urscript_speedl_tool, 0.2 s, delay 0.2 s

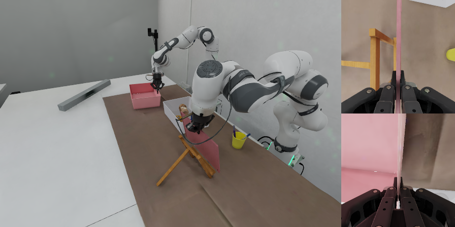R -109 642 1389, 7 76 -65, 95 14 26, 4. L 125 462 603, 5 92 38, 86 -23 45, 7. Camera 727, 0 53 85, 100 0 0

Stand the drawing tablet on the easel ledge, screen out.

speedl(in_tool([0.000, 0.000, 0.000, 0.00, 0.00, 0.00]), a=5) # right
rq_move(128) # right
speedl(in_tool([-0.019, -0.033, 0.034, -0.09, 0.00, -0.03]), a=5) # left
rq_move(255) # left
